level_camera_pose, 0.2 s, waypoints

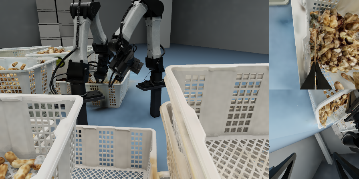R -27 200 997, 2 46 88, -87 -42 24, 94. L -220 328 1077, -24 95 21, 11 -18 98, 2. Camera 486, 0 32 95, 100 0 0
R493550499502546588413458524094 L445582519476595521511482598002

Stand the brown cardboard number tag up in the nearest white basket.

R493550499503546589412458524094 L445582519476595520511483598013
